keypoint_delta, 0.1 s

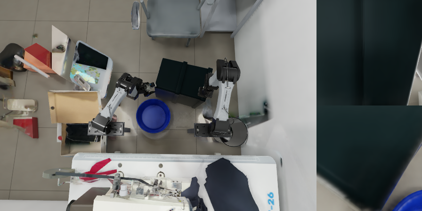R -42 1350 361, 77 59 25, 32 -1 -95, 56. L 352 1268 286, 5 100 -5, 97 -6 -25, 0. Camera 1705, 0 99 16, 100 0 0

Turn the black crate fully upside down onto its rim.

R509506504495504499496504509 L502506502507499503507500503
